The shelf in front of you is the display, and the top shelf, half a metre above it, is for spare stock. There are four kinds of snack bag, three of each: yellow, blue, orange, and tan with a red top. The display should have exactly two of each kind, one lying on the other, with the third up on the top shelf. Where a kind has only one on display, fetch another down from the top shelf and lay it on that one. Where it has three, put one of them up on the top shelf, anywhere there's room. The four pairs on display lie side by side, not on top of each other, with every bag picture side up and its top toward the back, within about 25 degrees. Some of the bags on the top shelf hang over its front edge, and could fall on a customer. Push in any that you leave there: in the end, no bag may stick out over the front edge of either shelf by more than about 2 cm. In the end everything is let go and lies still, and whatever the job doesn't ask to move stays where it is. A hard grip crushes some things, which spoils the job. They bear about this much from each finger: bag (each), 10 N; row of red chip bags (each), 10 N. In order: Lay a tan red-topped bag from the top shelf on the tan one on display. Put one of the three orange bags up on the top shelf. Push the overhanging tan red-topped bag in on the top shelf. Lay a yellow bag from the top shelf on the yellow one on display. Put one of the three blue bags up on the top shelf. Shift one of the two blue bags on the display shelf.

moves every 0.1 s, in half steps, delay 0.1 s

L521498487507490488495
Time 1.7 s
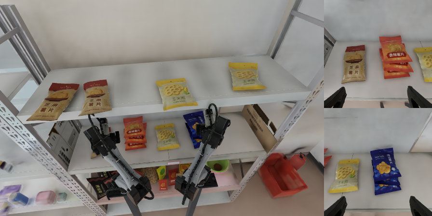C543 R558689415494553585600499508093 L420693403492557582599499510093

L540494474513482477495
L554490463518474465494
L557486459521472457494
L549484461519470451494
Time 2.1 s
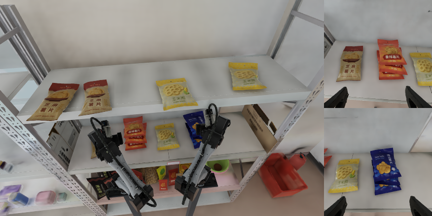C543 R558689415494553585600499508093 L426690399490551586598491517086

L543482461519468447494
L537466460519470445494
L535446460523472447494
L528424462525474449494
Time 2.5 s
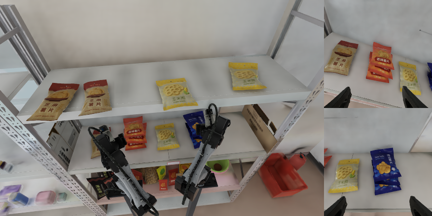C543 R558689415494553585600499508093 L432687394489544589591468527077

L515416459527470450494
L502412460525468447494
L498414462525470447494
L492414463523470445494
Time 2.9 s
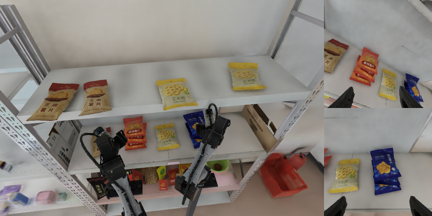C543 R558689415494553585600499508093 L437675388490534594581447527069

L486418467521472445494
L482420469521474445494
L480422469521476445494
L476422468523474445494
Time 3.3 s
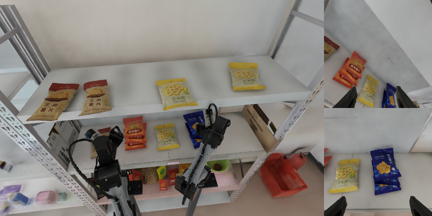C543 R558689415494553585600499508093 L437658381487521597560424524060

L476422468523476447494
L472424472523476447494
L472426474523478447494
L467428484521480447494
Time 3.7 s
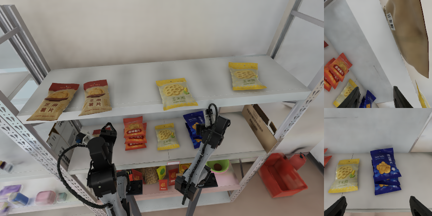C543 R558689415494553585600499508093 L435643375482509598538409516051

L465428488521480447494
L462430500521480447494
L459432507521480447495
L467460512512486461500
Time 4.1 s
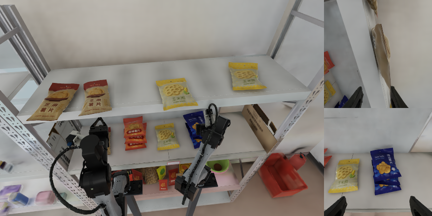C543 R558689415494553585600499508093 L431629372475500597515401504042

L477484511506490474500
L486504507501494486500
L492504501500496492500
L494504502
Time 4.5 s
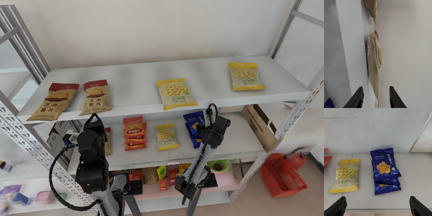C543 R558689415494553585600499508093 L429625373472499596503400500041

hold
hold
hold
hold
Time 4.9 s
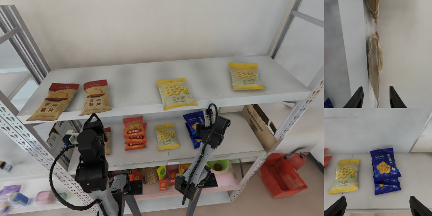C543 R558689415494553585600499508093 L428626373470500596501400500041

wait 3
L497492520500498500500
L490486539
L490486539
L487490553500496500500
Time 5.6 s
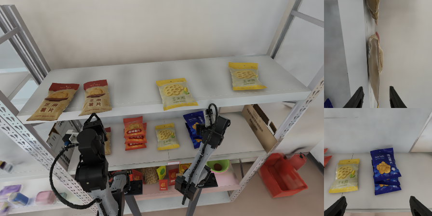C543 R558689415494553585600499508093 L427626375470500595500400500041

L487492555
L487492547
L490488539504496500500
L490488535504494500500
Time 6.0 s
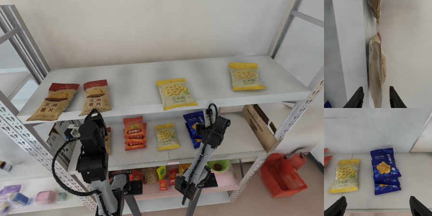C543 R558689415494553585600499508093 L426627381470502595500400502041

L490490533
L492490532
L496490526
L496492526
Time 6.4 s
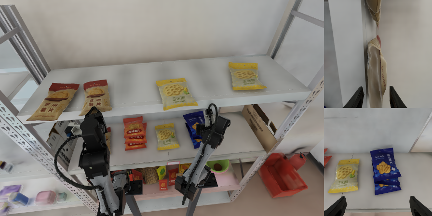C543 R558689415494553585600499508093 L424626384466501594500400501041

L496492528
L494496530
L494494526
L495492520502498500495
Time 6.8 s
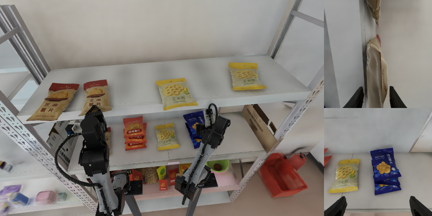C543 R558689415494553585600499508093 L424627387468501595500400501041

L495490514502498500495
L497492512502498500494
L497494512502500500494
L499494512502500500494
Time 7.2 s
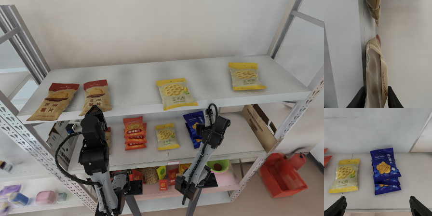C543 R558689415494553585600499508093 L424626388467501594500400501033

L499496512500500500494
L500498508500500500494
L502498504500502500494
L502496498
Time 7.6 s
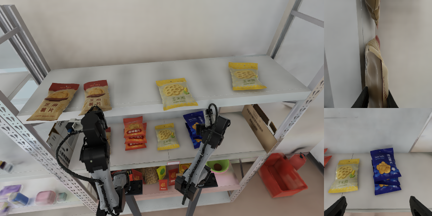C543 R558689415494553585600499508093 L423626389466501594500400501025

L502496496
L500496496
L500496496
L500496496
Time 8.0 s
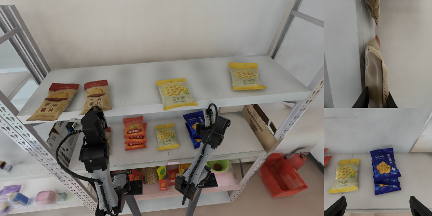C543 R558689415494553585600499508093 L423626389467501594500400501024

L500496496
L500496496
L500496496
L500498496
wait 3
L505484488512500505500
L509470477522502507500
L512456465529504510500
L517442457535506512500
L512450469529504512500
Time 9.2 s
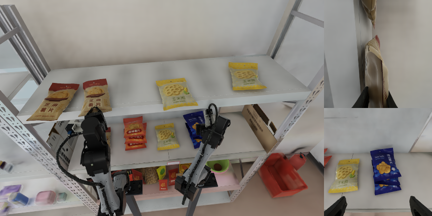C543 R558689415494553585600499508093 L424624386467494594501400494024

L505466482519500509500
L502482496510500507500
L502488500506500506500
L504492500504502506500
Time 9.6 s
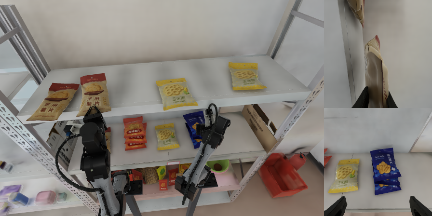C543 R558689415494553585600499508093 L425620383468485594503401485024

L504492500504502506500
L502494498
L502494494
L502496494
